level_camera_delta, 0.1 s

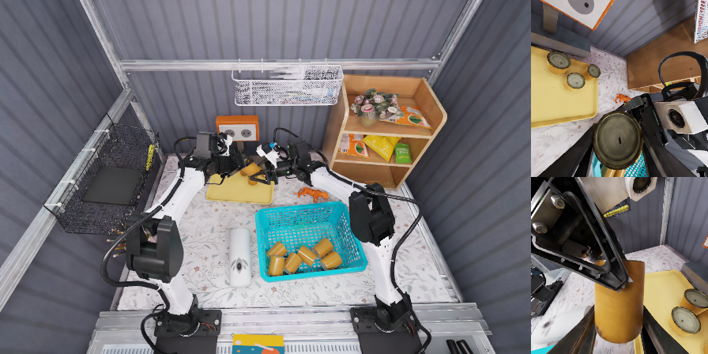R -52 671 567, -97 23 -2, 4 26 97, 47. L -78 630 580, 64 55 54, 70 -71 -11, 51. Camera 873, -1 77 63, 100 1 0

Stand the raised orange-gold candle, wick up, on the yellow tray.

R500500500500500500454 L500500500500500500459
